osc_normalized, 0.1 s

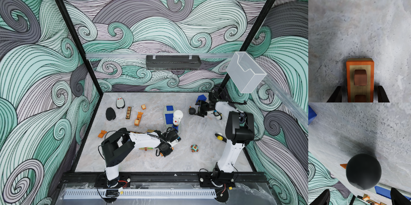R 477 -276 74, 47 37 -80, -88 21 -42, 79. L 174 -22 16, 13 -23 -97, -87 -49 0, 47. Camera -138 68 869, 66 -1 -75, 0 -100 0

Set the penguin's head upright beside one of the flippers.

[0.015, 0.017, -0.035, 0.000, 0.000, 0.000, -0.60, 0.000, 0.000, 0.000, 0.000, 0.000, 0.000, 0.03]
